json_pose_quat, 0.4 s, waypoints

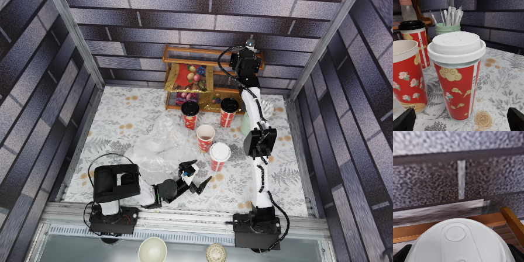R 691 -239 322, 95 -19 -23, -20 -98 -1, 90. L 180 -57 134, 68 -73 -7, -73 -68 -3, 94. Camera -161 -34 1002, 53 1 -85, 6 -100 2
{"right": {"position": [0.691, -0.239, 0.322], "rotation": [0.060, 0.780, -0.082, 0.617], "gripper": 0.090}, "left": {"position": [0.180, -0.057, 0.134], "rotation": [0.265, 0.665, -0.300, 0.630], "gripper": 0.094}}

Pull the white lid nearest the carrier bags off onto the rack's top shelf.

{"right": {"position": [0.692, -0.247, 0.320], "rotation": [0.070, 0.778, -0.078, 0.619], "gripper": 0.087}, "left": {"position": [0.187, -0.065, 0.141], "rotation": [0.251, 0.670, -0.263, 0.647]}}
